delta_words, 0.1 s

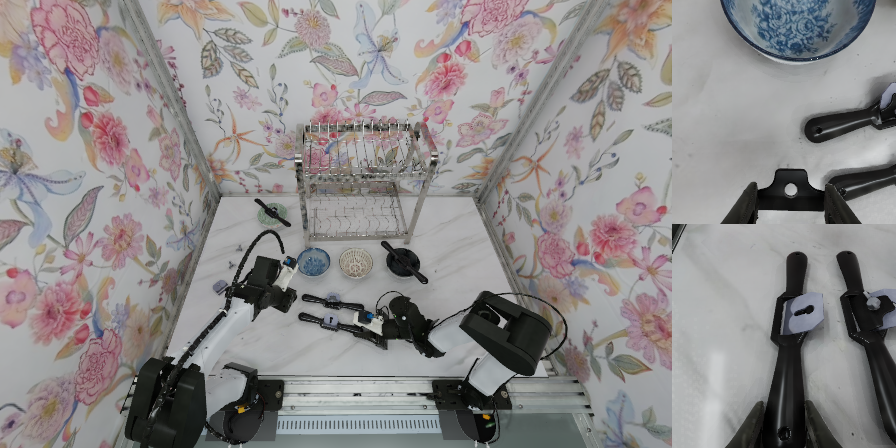R 74 874 283, -84 53 15, 16 -2 99, 26. L -141 812 369, 28 87 42, 89 -7 -45, 43. Camera 887, 1 78 63, 100 -1 0

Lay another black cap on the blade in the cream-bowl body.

R right 1 down 2 away 1 cw 1 close 26 L right 25 up 12 near 20 tipaway 7 ccw 4 tipright 4 close 13
